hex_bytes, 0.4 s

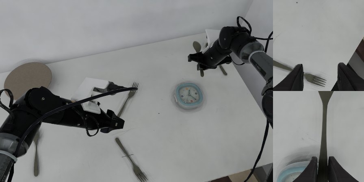R 234 670 517, -14 95 28, 99 14 3, 10. L -60 565 252, 63 75 18, 73 -51 -45, 35. Camera 770, 0 85 53, 100 0 0

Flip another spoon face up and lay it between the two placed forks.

73464E6A199881697CFFF85F8107A17908995D99BD
